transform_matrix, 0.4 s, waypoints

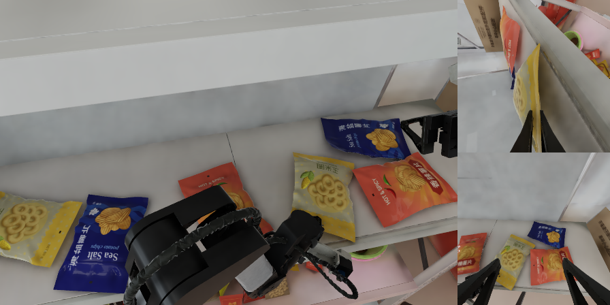R 308 -319 291, 84 16 -52, 18 -98 -1, 93. L 261 -156 29, 60 -66 -45, -29 34 -89, 11. Camera -63 69 682, 64 -5 -76, -8 -100 0
right matrix: 0.514 0.179 0.839 0.308 0.089 -0.984 0.156 -0.319 0.853 -0.006 -0.522 0.291; gripper: 0.093
left matrix: -0.743 -0.289 0.604 0.261 -0.669 0.342 -0.660 -0.156 -0.015 -0.894 -0.447 0.029; gripper: 0.011

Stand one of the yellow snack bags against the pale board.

right matrix: 0.512 0.179 0.840 0.308 0.090 -0.984 0.155 -0.319 0.854 -0.004 -0.520 0.291
left matrix: -0.743 -0.255 0.619 0.265 -0.669 0.282 -0.688 -0.165 0.001 -0.925 -0.380 0.051; gripper: 0.008
